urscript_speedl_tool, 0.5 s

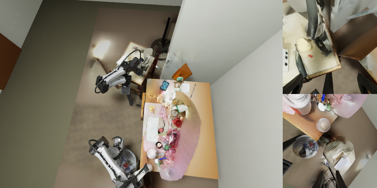R -20 1022 -236, 33 94 -10, 58 -29 -77, 21. L -24 1147 651, 38 84 39, 73 -1 -69, 92. Camera 1236, 0 94 33, 100 0 0

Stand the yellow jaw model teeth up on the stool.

speedl(in_tool([0.000, 0.000, 0.000, 0.00, 0.00, 0.00]), a=5) # right
rq_move(200) # right
speedl(in_tool([-0.038, 0.117, -0.004, -0.20, -0.01, 0.32]), a=5) # left
rq_move(2) # left
